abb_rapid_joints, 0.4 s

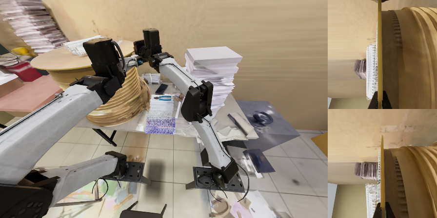R joints 38 139 149 -10 -7 90, 535 211 404, 71 70 0, -1 1 -100, 5. L joints -11 63 61 0 -38 89, 367 263 408, 89 45 -3, -3 0 -100, 5. Camera -66 -4 566, 66 8 -74, 7 -100 -3
T_ROB_R: MoveAbsJ [38.1,139.2,149.3,-10.3,-6.6,90.1], vmax, fine, tool0;
T_ROB_R: g_MoveTo 5.3;
T_ROB_L: MoveAbsJ [-11.3,62.8,60.6,-0.4,-38.1,88.8], vmax, fine, tool0;
T_ROB_L: g_MoveTo 5.4;

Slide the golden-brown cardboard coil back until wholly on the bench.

T_ROB_R: MoveAbsJ [36.1,139.8,150.4,-8.7,-4.5,90.2], vmax, fine, tool0;
T_ROB_R: g_MoveTo 0.0;
T_ROB_L: MoveAbsJ [-13.3,65.2,61.8,3.6,-34.0,89.0], vmax, fine, tool0;
T_ROB_L: g_MoveTo 0.0;
